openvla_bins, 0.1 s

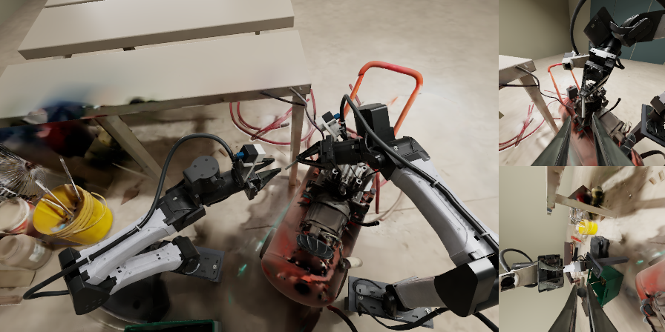R 136 -19 670, -86 12 49, 50 29 81, 11. L 60 0 649, 91 -33 26, 42 77 -47, 27. Camera 1343, -9 -49 -87

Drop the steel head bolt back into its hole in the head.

131 126 128 129 133 128 0 118 129 127 128 129 128 77
